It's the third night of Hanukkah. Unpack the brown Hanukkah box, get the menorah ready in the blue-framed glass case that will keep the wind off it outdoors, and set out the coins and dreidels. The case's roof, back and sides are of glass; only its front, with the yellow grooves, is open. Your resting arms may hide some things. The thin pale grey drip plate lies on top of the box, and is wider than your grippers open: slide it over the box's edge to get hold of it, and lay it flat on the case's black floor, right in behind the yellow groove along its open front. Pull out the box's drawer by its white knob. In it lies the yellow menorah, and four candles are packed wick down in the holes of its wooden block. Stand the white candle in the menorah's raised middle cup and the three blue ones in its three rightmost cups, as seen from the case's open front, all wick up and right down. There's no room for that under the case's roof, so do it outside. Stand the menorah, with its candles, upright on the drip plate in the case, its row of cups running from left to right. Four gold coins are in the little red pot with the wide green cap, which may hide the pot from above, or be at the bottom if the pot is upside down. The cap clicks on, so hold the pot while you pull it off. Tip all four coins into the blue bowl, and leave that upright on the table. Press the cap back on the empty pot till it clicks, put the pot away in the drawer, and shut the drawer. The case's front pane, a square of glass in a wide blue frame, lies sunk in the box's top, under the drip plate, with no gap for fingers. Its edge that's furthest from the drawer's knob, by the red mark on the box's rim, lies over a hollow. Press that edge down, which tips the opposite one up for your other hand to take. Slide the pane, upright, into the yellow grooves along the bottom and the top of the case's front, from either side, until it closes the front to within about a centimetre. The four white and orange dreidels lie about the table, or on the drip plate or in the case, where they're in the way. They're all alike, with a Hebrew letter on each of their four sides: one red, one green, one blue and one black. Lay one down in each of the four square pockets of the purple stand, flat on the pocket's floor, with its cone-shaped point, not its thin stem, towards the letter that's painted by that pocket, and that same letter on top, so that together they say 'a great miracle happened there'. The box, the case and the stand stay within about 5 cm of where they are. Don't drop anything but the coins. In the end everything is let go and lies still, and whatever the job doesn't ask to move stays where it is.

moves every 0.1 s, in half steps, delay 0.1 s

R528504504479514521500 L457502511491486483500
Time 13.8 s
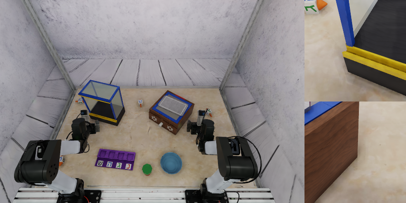C549 R565706384500543590600500500092 L403705383484547587599508514092

R555508508457526545500 L411506522484474463500
R575498507442542560500 L378492538481466451500
R574490497434552568500 L378486542481468447500
R556500470422558567500 L403482542481482451500
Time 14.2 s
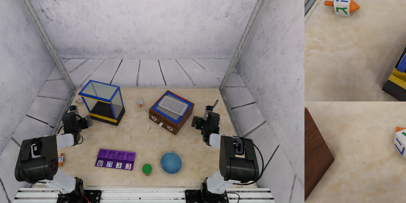C549 R578703390505558581596519480092 L384700389477553581595494531092

R547512449412562566500 L417478544483490455500
R544514441405570556500 L429472553482502467500
R544518433399576545500 L438466562482510477500
R539510449399582525500 L469482582474530496500
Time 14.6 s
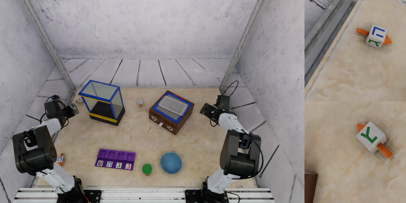C549 R587697392506583555577531444092 L367691401481559579591480536092

R538496465400586505500 L494504593465544512500
R522498503423580487500 L530552584456554525500
R496500528442572476500 L558588566450558529500
R474514532466558476500 L559606548457544521500
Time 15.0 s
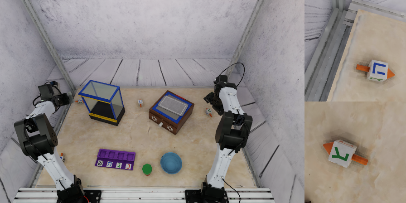C549 R592694403520596522550509414092 L365691418491567574598493519092

R472518538487550479500 L539604540469528514500
R499542510491538485500 L509568519483512509500
R524560496491528489500 L496534506490506507500
R529552484491518491500 L492504501496502506500
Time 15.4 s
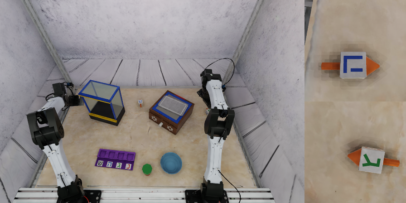C549 R587698411529595515535504406092 L371705423496576565600499507092

R523536488493510492500 L494494504
R518516493495506492500 L494494502
R514502497497504492500 L496496502
R514502493495504492500 L496496502
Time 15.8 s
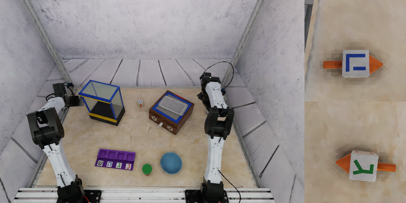C549 R588703410530595513532503405092 L371705423496576565600500506092

R513502491495504492500 L496496502
R511502491496504494500 L496496502
R511502491496504494500 L496496502
R511502491496504494500 L496496502
R511502491496504494500 L496496502
R511502491496504494500
R511502491496504494500 L500506498
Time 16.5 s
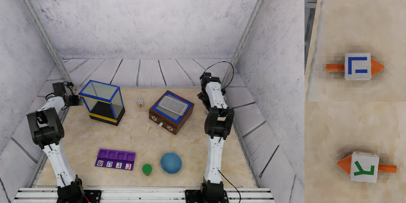C549 R588703410530595513532503405092 L371703424495575566600501506092

R511502491496504494500 L500508498
R511502491496504494500 L500508498
R508502493496502496500 L500508498
R506502494 L500508498
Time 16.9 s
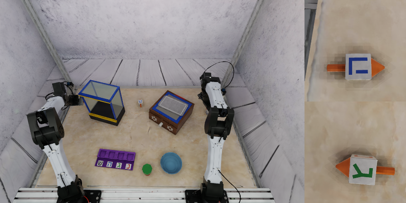C549 R589703410532594513531503405092 L371703424495575565600502506092

R504504496 L500508498
R504504494 L500508498
R504504496 L500508498
R504504496 L500506498
R502504496 L500506498
R502504496 L500506498
R502504496 L500506500
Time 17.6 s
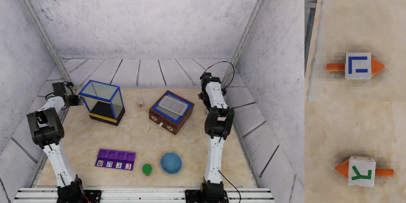C549 R590702410532594513531502405092 L371704424495576565600502506092

R502504496 L500506500
R502504496 L500506500
R502504496 L500504500
R502504496
R502504496
R502504496
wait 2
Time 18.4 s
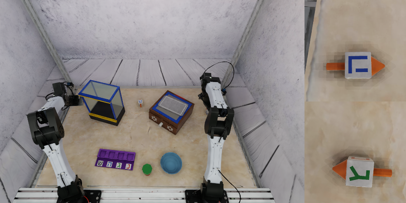C549 R590703410532594512531501405092 L371704424495576565600501506092

L497520514
L494540528
L494546532
L494542530
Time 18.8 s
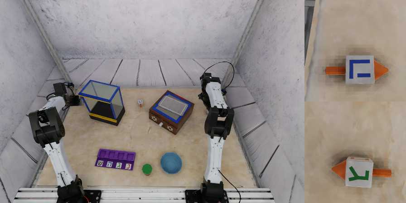C549 R590703410532594511531501405092 L370710426495577563600501506092

L496522526
L494504530506498502500
L496498530508498501500
L498502528506498500500
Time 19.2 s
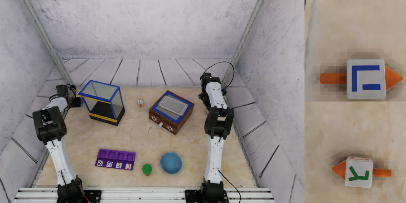C549 R590703410532594511531501405092 L368714429495578563600501506092

L501510522
L503514522
L505514522
L507514522
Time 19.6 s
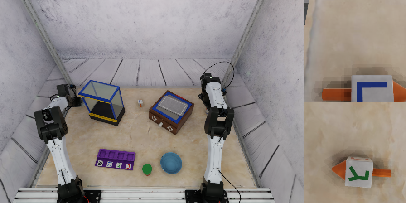C549 R590703410532594511531501405092 L368717432495578563600501506092

L507512522
L507512522
L505506520
L505500516
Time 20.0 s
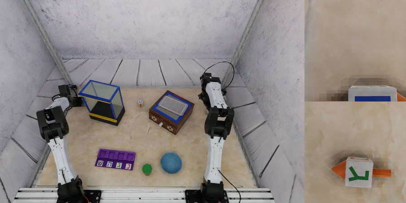C549 R590703410532594511531501405092 L368720434495578563600502506092

L505496510
L507494510
L507496508
L507496508
L507496508
L507496508
L507496508
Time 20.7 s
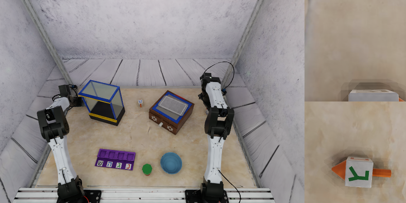C549 R590703410532594511531501405092 L368719434495578563600501506092

L505496508
L504498506
hold
hold
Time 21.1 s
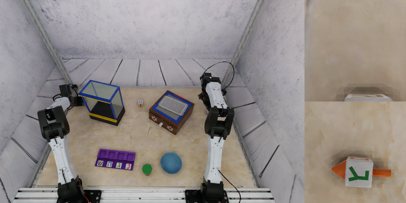C549 R590703410532594511531501405092 L368719435495577564600501507092

hold
L500500500502500500473
L500500500502500500473
L500502500500500500486
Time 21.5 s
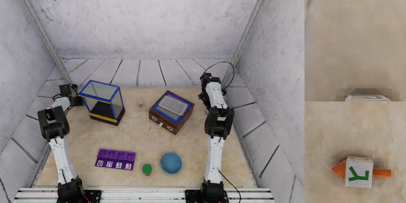C549 R590703410532594511531501405092 L368719435495576565600501507071

L500504498500500500495
L502504496500502500495
L500504496500502500495
L502504496498500500505
L502504496
L502506496
L502506496
L502504496
L502506496
L502504496
L502504496
L502504496
L502504496
L502504496
L502506496
L502504496
L502504496
L502504496
L502504496
L502504496
L502504496
L502504496
L502504496
L502504496
L502504498
L500504498
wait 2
L500470498
L500436496
L495400478499508510500
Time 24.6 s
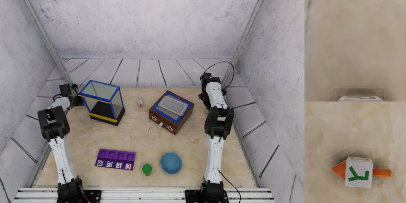C549 R590703410532594511531501405092 L369719435495577563600501507071

L486366463499516522500
L476336435502526536500
L468316414503534546500
L465328388501538546500
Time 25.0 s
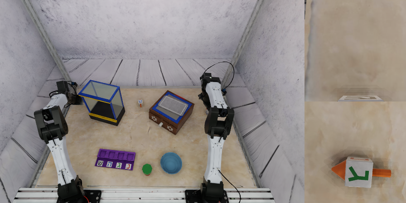C549 R590703410532594511531501405092 L369704427494579561599511497071

L462350376497540544500
L479382363490544537500
L499404358488548529500
L531422356489554517500
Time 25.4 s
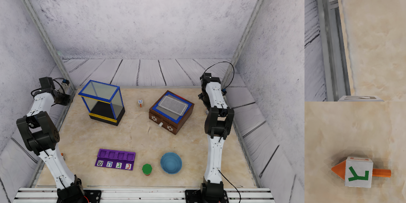C549 R590703410532594511531501405092 L364686408489580559594528479071

L555430354490556507500
L585446360492560497500
L606460369493562488500
L628478379493564480500
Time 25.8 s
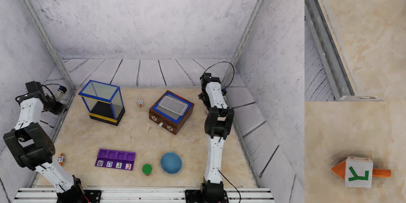C549 R590703410532594511531501405092 L372679387502584555585527455071

L641492387492564474500
L649500394492562470500
L654504398492562468500
L660506401492564468500
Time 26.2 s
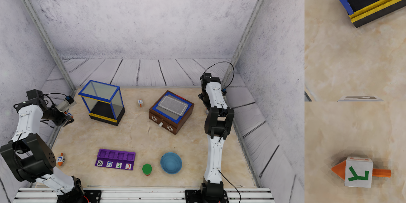C549 R590703410532594511531501405092 L390681371526586544571514431071

L658508402492562468500
L652510396490562469500
L647512392488560471500
L639512387488562471500
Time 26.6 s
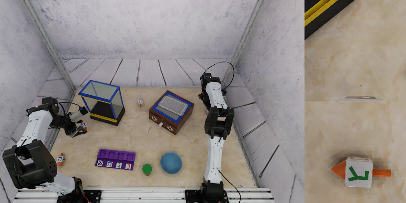C549 R590703410532594511531501405092 L412687358547585525548500412071

L632514379486562473500
L620514370484562475500
L609514365482562475500
L596518368482560477500
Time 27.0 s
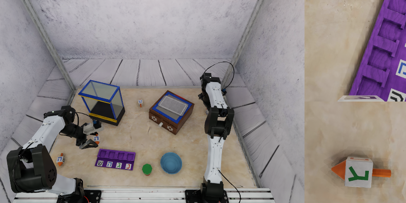C549 R590703410532594511531501405092 L431694340558582499516488402071

L584520374483556479500
L561532426487540483500
L540540475493522484500
L522526505497508486500
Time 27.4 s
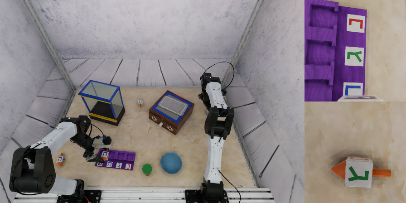C549 R590703410532594511531501405092 L441701327558578477490479403071

L514510507499502488500
L512490499501500488500
L512484493499500488500
L511484491497500488500
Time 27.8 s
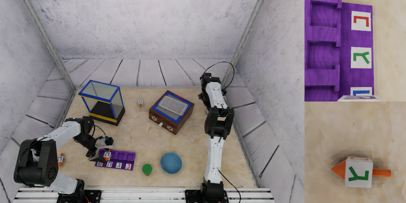C549 R590703410532594511531501405092 L441705329558578477489480403071

L511484489497500488500
L511484489497500488500
L511484489497498488500
L511482487495498488500
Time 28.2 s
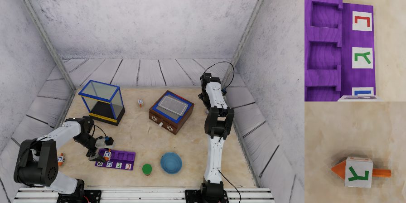C549 R590703410532594511531501405092 L441705329558578478489481403071

L511482487495498490500
L511482487495498490500
L511484485495498490500
L511484485495498490500
L511484485495498490500
L511482485495498490500
L510498495493498490500
L508514505493500490500
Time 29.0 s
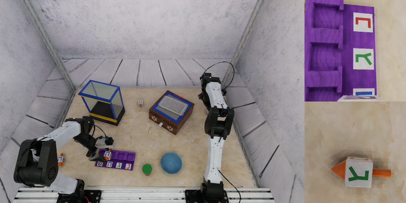C549 R590703410532594511531501405092 L442705329559578478489481402071

L507526512493500492500
L505532518495500492500
L505526518500500494500
L505524516502500494500
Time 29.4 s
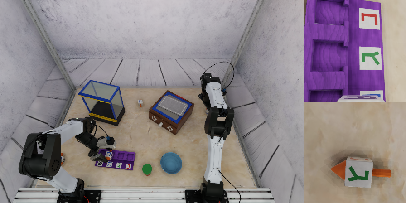C549 R590703410532594511531501405092 L442710332559577475488478403071

L505520514502500494500
L505518512500498494500
L504510506498500494500
L504502500498500494500
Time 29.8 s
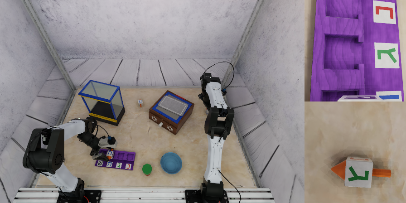C549 R590703410532594511531501405092 L442714334559577476488479403071

L504496496498500494500
L504494496498500494500
L504494496498500494500
L504494494498500494500
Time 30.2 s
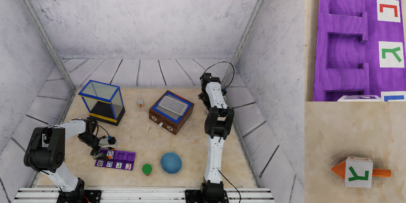C549 R590703410532594511531501405092 L442715335559577477488480403071

L504494494496500494500
L503494492496500494500
L505492492496500494500
L505492492496498494500
L504492494496498494500
L504492494496498494500
L503492492496498494500
L505492492496498494500
L503492492496498494500
L503492492496498494500
L503492492496498494500
L505492492496500494500
L505492492496500494500
L505492492496500494500
L503492492496500494500
L503492492496500494500
L503494492496500494500
L503494492496500494500
L503494492496500494500
L503494492496498494500
L504500494496498496500
L504506498496498496500
L504510502496498496500
L506514504496498496500
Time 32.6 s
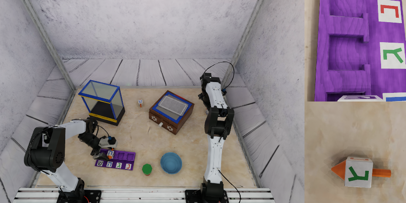C549 R590703410532594511531501405092 L443716335560577477488480403071

L506510502496498496500
L504506502
L500504506
L501504508
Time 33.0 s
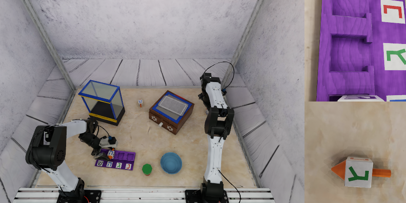C549 R590703410532594511531501405092 L443716335561576477488480403071

L503504512
L503504516
L503504520
L504504524504500498500
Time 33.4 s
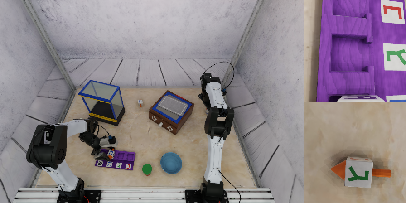C549 R590703410532594511531501405092 L443716335561575475488477403071

L503502522
L503502522506500500500
L503502520506500500500
L503502520506500500500
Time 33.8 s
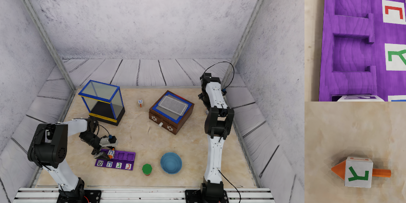C549 R590703410532594511531501405092 L443716336561575475488477403071

L503502518506500500500
L503502518506500500500
L503502518506500500500
L503502518506500500500
L503502518506500500500
L503502516506500500500
L501500512
L500500506
L500500506
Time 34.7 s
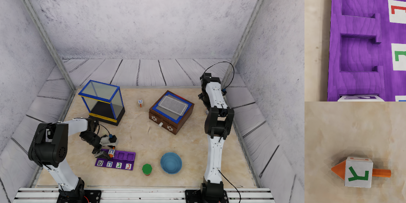C549 R590703410532594511531501405092 L443717338562575476488479403071

L500500506
L500500506
L500500506
L500500506
L500500504
L500500504
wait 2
R506522498500506500500 L498498502502500500514
R514544497500512500500 L498494500502500500511
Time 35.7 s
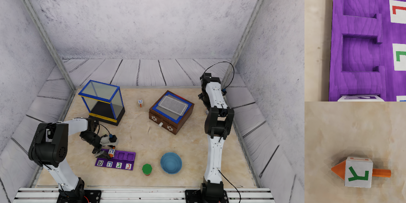C549 R590704409532594511531500405092 L443717338562575476488479403075

R518550497500514500500 L498494498500500500506
R520540507504514500500 L497494488
R519530513508510499500 L495486490
R515532513506506498500 L491478493
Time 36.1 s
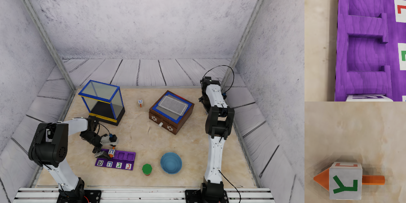C549 R592710408532594508525499403092 L443717339562576478488481403082

R513536509 L478450497
R513528511 L466426500
R513528511 L439418492499498514510
R515532511 L416420479500498528510
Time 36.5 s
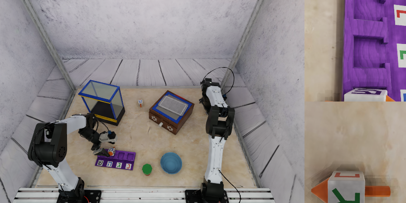C549 R593713408532594509525500403092 L440710344562576480490483402085

R513534509 L383436452498496554506
R512538507 L359452433495492574500
R512538505 L341466422492490591500
R512538507 L330470421492486597500
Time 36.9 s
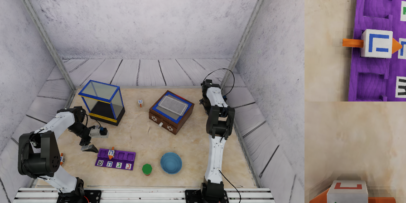C549 R594717409533594508524501403092 L423702343538592491499491400091

R510530507 L325472423491482601500
R508524505 L321472424493480603500
R506518504 L325476423493480601500
R506516502 L331482423492480597500
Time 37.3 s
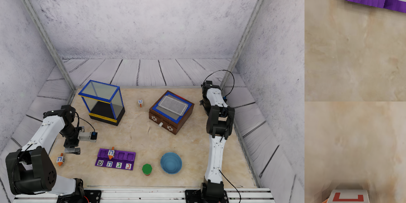C549 R595718409533594509523501403092 L399698338493600497511498401091

R504514502 L364516439493486571500
R504514502 L397546453491492547500
R504514502 L438540466492498527500
R504514502 L462520476493502516500
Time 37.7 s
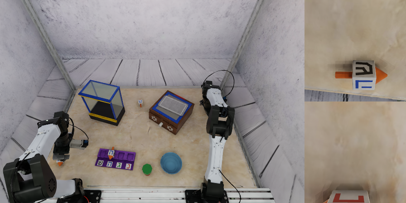C549 R595719409533594509523501403092 L383703332468595495520501402091

R504514502 L479502483495502512500
R504512502 L486500477493502509500
R504514502 L490502471488500507500
R504512502 L492502466488500505500
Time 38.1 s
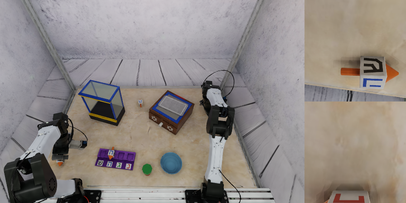C549 R595719409533594509523501403092 L382703334465593498519505402091

R504512502 L494502466486500503500
R504512502 L494504466486500503500
R504510502 L494504466486500503500
R504510502 L494504466486500503500
R504508502 L494504466486500503500
R504508502 L494502466486500503500
R504508502 L496504466488500503500
R504508502 L500502472490502503500
